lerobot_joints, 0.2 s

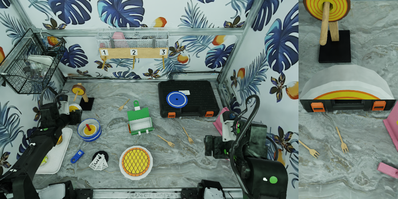R joints -8 44 85 -90 -4 -6, 135 -311 329, 65 0 -76, 0 -100 0, 94. L joints 14 68 42 -7 9 6, 369 332 182, 83 -3 -56, -3 -100 1, 77. Camera -127 -58 898, 63 0 -78, -1 -100 0
{"right_j1.pos": -7.7, "right_j2.pos": 43.7, "right_j3.pos": 84.9, "right_j4.pos": -89.8, "right_j5.pos": -4.5, "right_j6.pos": -6.3, "right_grip.pos": 100, "left_j1.pos": 14.3, "left_j2.pos": 68.2, "left_j3.pos": 42.2, "left_j4.pos": -7.2, "left_j5.pos": 8.7, "left_j6.pos": 6.1, "left_grip.pos": 82}

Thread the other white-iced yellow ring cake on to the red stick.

{"right_j1.pos": -7.7, "right_j2.pos": 43.7, "right_j3.pos": 84.9, "right_j4.pos": -89.8, "right_j5.pos": -4.5, "right_j6.pos": -6.3, "right_grip.pos": 100, "left_j1.pos": 10.8, "left_j2.pos": 75.1, "left_j3.pos": 54.7, "left_j4.pos": -30.9, "left_j5.pos": 4.2, "left_j6.pos": 5.3, "left_grip.pos": 79}
